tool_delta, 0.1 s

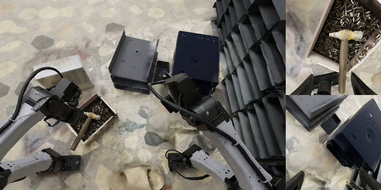R 141 590 274, 2 76 65, 76 -44 48, 92. L -300 708 200, -1 100 5, 96 2 -26, 63. Camera 875, 1 91 40, 100 -1 0

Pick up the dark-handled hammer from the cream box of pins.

R504495496494503492500 L496519513498496500499
